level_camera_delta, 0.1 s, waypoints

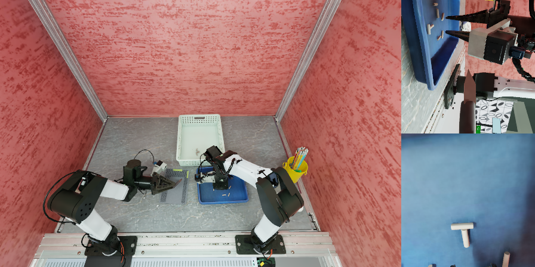R 85 844 380, -4 100 5, 2 -5 100, 24. L -126 785 350, 99 14 -5, 14 -99 2, 10. Camera 888, 0 77 64, 100 0 0

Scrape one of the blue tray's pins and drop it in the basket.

R499511499501489498500 L500500500500500500490
